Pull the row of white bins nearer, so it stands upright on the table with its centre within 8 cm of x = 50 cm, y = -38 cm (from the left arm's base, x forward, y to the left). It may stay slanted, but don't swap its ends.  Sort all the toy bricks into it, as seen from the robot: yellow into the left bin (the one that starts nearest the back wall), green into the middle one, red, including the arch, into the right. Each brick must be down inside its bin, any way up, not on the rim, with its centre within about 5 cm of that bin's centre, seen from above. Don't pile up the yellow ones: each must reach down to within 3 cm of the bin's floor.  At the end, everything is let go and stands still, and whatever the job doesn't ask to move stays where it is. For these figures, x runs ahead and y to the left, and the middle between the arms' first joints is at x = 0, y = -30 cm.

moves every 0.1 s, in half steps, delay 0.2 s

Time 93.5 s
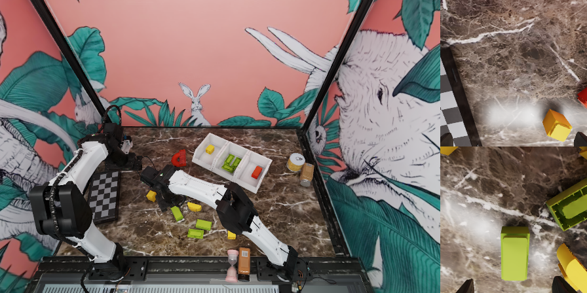C551 R452705334491599507584504554058 L405686368499597523600501502091

R520510484495500491500
R518508485495500491500
R518508485495500491500
R518508485495498491500
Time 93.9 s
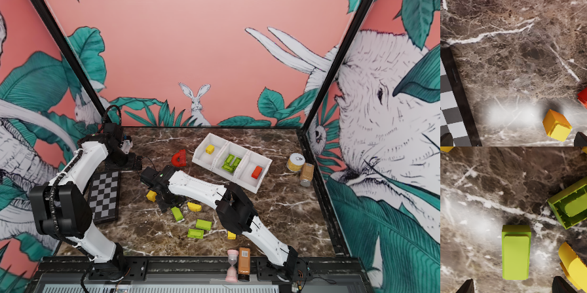C551 R452705334491599507584504554058 L405686368499597523600501502091

R518508485495498491500
R518508485495498491500
R518508485495498491500
R518508485495498491500
R518508485495498491500
R516508485495498491500
R513508489495498493500
R510506494
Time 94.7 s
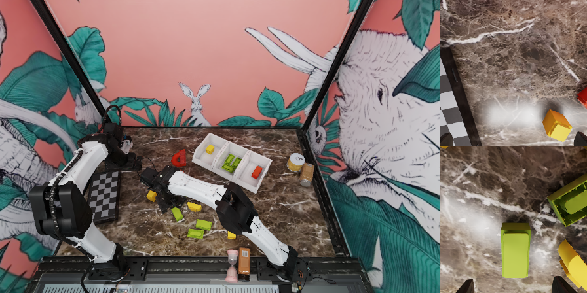C551 R453705333493600506584503554058 L405686368499597523600501502091

R507506497
R506506498
R506506498
R506506498
R506506498
R506506498
R506506498
R504504499
R504504499
R504504499
R506534498498500494500
R505564496494500490500
R507566495494500490500
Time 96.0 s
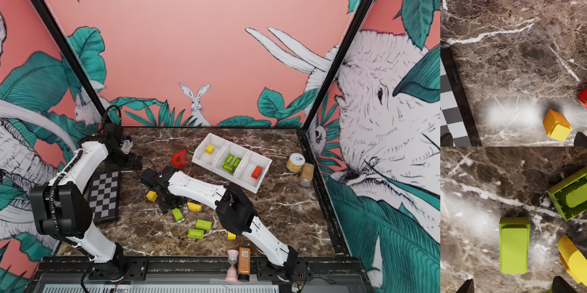C551 R453706332494600505584502554058 L405686368499597523600501502091

R503572497494500490500
R501568497495500491500
R496558501498500494500
R496554501498500494500
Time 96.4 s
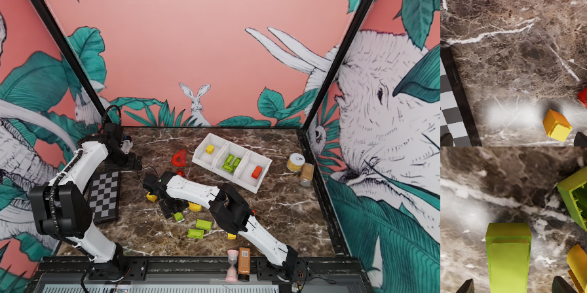C551 R455716331502600501584498554058 L405686368499597523600501502091

R496532501499500498460
R496522501500500500460
R501520504501500497461
R505520502500500496471
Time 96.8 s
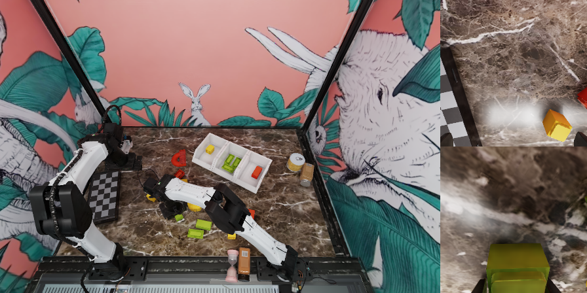C551 R454722330502600499584499554035 L405686368499597523600501502091

R506520504500500496471
R506520504500500496471
R503492507503500501490
R502464512507500506490
R513424523509498512490
R524386534512494515490
R542360554515490518490
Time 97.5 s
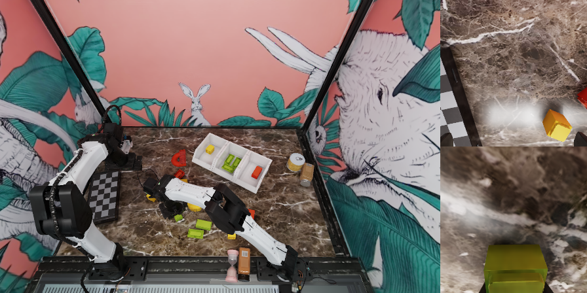C551 R454721330502600499584499554031 L405686368499597523600501502091

R560350573518486519490
R576378580516484513490
R579410577515482505490
R575436566513480499490
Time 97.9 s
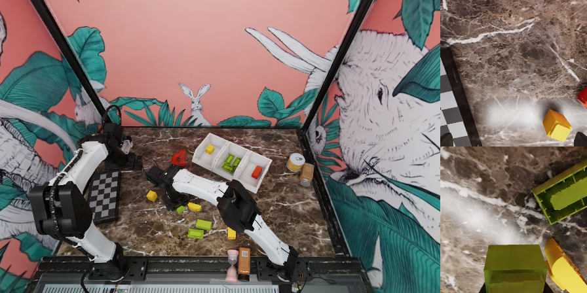C551 R459706336494600504582503557031 L405686368499597523600501502091

R572450560510480498490
R573452562510480498490
R575446567513480501490
R575446572513480501490
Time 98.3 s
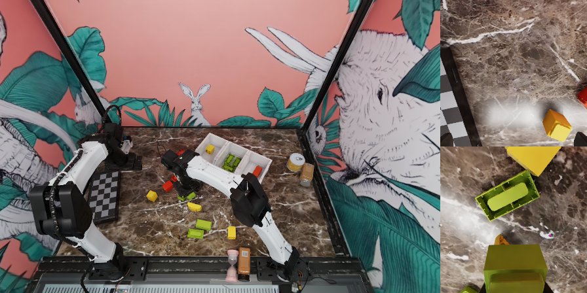C551 R470699346494600506578501563031 L405686368499597523600501502091

R573450573513478501490
R569454572513478499490
R569454572513478499490
R567450573513478501490
